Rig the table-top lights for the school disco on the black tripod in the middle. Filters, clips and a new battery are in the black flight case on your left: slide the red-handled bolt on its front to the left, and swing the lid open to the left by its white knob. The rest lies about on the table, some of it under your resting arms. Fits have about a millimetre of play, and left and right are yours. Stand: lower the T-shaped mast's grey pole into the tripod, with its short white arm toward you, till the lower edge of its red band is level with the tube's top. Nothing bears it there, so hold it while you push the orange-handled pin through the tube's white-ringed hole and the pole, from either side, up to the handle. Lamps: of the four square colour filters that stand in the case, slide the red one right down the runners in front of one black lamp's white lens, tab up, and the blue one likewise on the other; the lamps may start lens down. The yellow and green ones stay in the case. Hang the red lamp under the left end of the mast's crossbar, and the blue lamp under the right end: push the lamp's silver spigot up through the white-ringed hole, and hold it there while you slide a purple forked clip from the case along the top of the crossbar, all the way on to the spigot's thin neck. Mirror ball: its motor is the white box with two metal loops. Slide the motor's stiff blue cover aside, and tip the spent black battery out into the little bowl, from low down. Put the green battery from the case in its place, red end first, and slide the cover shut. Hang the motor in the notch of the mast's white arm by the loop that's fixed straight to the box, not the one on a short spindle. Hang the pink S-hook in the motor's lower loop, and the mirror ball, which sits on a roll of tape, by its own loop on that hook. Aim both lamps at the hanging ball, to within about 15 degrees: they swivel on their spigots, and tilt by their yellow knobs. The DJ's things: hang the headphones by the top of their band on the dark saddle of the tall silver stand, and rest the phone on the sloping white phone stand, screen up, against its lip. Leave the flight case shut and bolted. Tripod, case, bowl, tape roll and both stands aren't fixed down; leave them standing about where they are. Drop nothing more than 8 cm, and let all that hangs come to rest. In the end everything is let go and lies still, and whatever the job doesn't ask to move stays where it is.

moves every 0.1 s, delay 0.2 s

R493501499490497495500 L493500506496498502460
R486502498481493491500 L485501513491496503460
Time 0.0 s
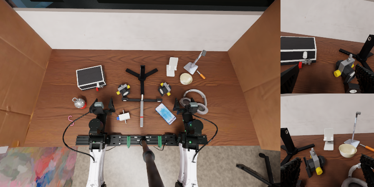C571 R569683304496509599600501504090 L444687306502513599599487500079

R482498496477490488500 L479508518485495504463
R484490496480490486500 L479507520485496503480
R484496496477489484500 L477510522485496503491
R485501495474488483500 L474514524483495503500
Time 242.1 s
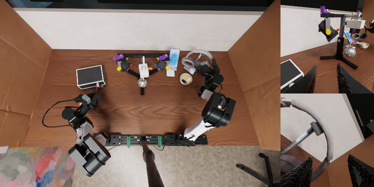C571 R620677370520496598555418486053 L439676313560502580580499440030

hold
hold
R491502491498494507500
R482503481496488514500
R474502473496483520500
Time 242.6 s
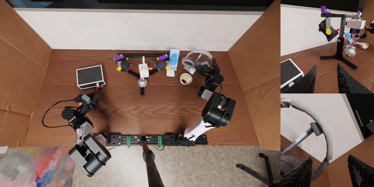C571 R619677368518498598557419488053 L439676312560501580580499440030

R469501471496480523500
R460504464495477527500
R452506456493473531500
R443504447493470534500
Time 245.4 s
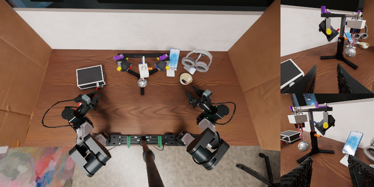C571 R576672314438500578578497562053 L439676312560501580580500440030

hold
hold
hold
hold
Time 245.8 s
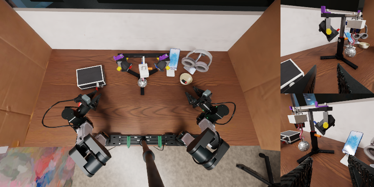C571 R576672314438500578578498562053 L439676312560501580580500440030

hold
hold
hold
hold
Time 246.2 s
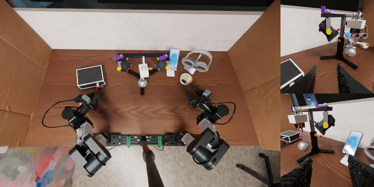C571 R576672314438500578578498562053 L439676312560501580580500440030

hold
hold
hold
hold
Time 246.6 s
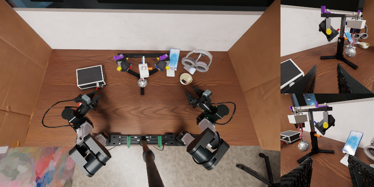C571 R576672314438500578578498562053 L439676312560501580580500440030

done
